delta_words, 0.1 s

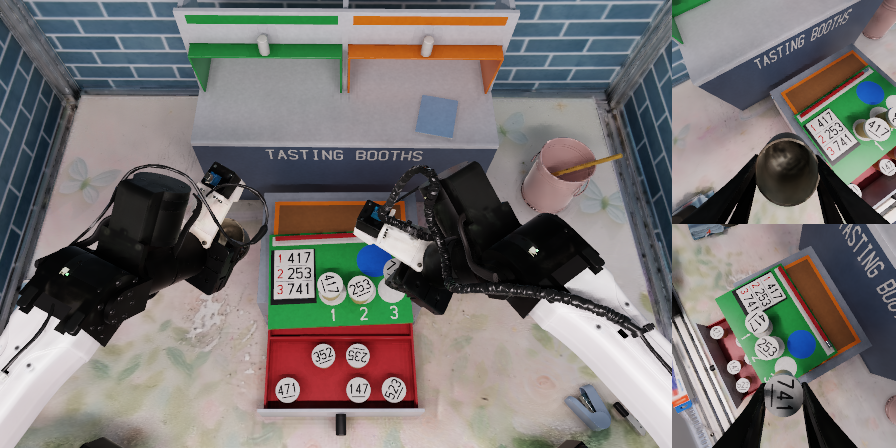R 79 643 256, -45 86 25, 46 -2 89, 36. L -156 636 300, 31 77 56, 84 4 -53, 55. Camera 867, -1 89 45, 100 1 0

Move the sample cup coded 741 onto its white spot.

R down 16 away 3 tipnear 1 close 6 L right 0 close 6
